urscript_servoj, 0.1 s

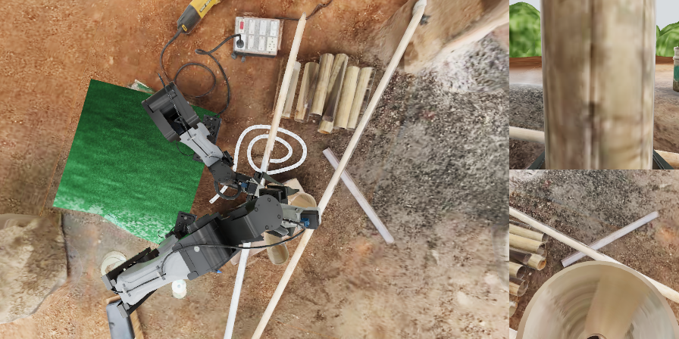R joints 44 99 118 -58 17 21, 360 62 469, 74 31 -60, 31 -94 -10, 65. L joints -40 82 18 75 -35 7, 331 67 327, 98 -8 16, -8 -100 -1, 65. Camera 244 98 957, -1 5 -100, 97 24 0
servoj([0.7741, 1.7269, 2.0606, -1.0161, 0.2992, 0.3581]) # right
rq_move(75) # right
servoj([-0.7039, 1.4289, 0.3127, 1.3081, -0.6105, 0.1156]) # left
rq_move(74) # left

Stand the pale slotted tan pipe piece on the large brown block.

servoj([0.7589, 1.7462, 2.0437, -1.0102, 0.2611, 0.3380]) # right
rq_move(188) # right
servoj([-0.7062, 1.4298, 0.3193, 1.3040, -0.6193, 0.1177]) # left
rq_move(0) # left
